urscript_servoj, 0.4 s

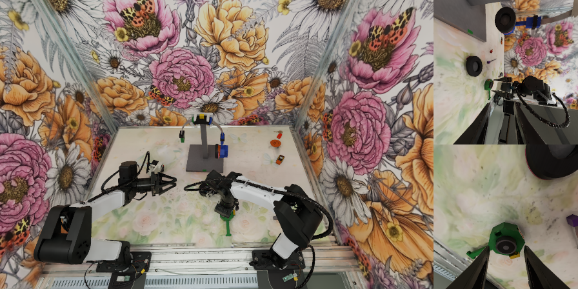R joints 47 92 59 -55 -1 -15, 186 -101 53, 2 3 -100, 88 -48 1, 55. L joints -4 80 31 11 70 -52, 269 125 150, 20 -96 -21, 1 -21 98, 38. Camera -140 -58 887, 64 -1 -77, -1 -100 0
servoj([0.8203, 1.6133, 1.0215, -0.9535, -0.0132, -0.2595]) # right
rq_move(108) # right
servoj([-0.0725, 1.4021, 0.5384, 0.1889, 1.2168, -0.9132]) # left
rq_move(154) # left

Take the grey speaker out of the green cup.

servoj([0.8207, 1.6395, 0.9894, -0.9398, -0.0087, -0.2576]) # right
rq_move(106) # right
rq_move(153) # left
